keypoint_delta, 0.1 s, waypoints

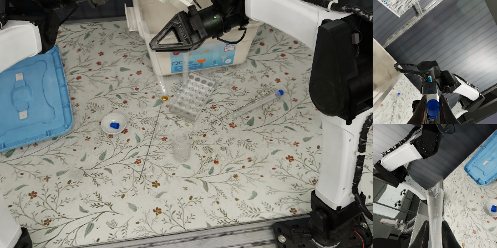R -58 449 480, -90 13 -41, -14 82 56, 13. L -114 361 588, 94 -12 30, 9 -80 -59, 14. Camera 711, 0 84 55, 100 0 0

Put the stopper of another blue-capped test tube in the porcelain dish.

R501499499497511510500490496 L500501500497503506499493498
